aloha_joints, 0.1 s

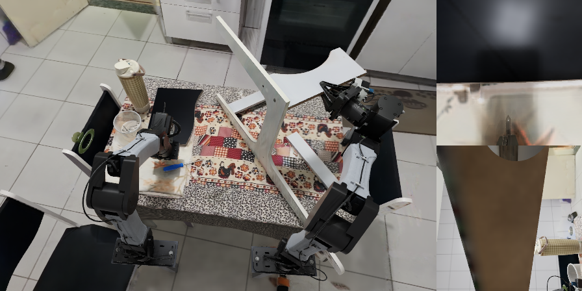R joints -29 92 72 27 -71 98, 435 -289 352, 74 67 3, 0 5 -100, 13. L joints -6 100 58 -32 -1 -3, 358 200 16, 29 0 -96, -3 -100 -1, 3. Camera -103 -14 925, 49 2 -87, 6 -100 1
[-0.096, 1.748, 1.021, -0.552, -0.024, -0.056, 0.03, -0.511, 1.609, 1.249, 0.466, -1.240, 1.706, 0.15]

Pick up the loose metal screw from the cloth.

[-0.096, 1.760, 1.028, -0.559, -0.028, -0.055, 0.00, -0.511, 1.609, 1.249, 0.466, -1.240, 1.706, 0.00]
